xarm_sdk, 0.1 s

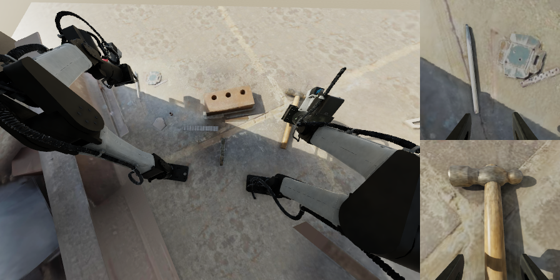R 337 -315 33, 64 -19 -75, -26 -96 2, 59. L 393 453 96, 42 10 -90, 28 -96 2, 43. Camera 57 1 565, 20 9 -98, 13 -99 -6
right.set_servo_cartesian([337.1, -315.5, 33.3, 178.7, -41.4, -14.4])
right.set_gripper_position(536)
left.set_servo_cartesian([392.7, 452.7, 96.1, 178.4, -25.5, 16.9])
left.set_gripper_position(392)

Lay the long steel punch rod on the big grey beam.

right.set_servo_cartesian([344.2, -318.8, 23.1, 179.5, -43.9, -14.4])
right.set_gripper_position(539)
left.set_servo_cartesian([401.7, 474.2, 79.0, 179.6, -25.3, 20.5])
left.set_gripper_position(380)
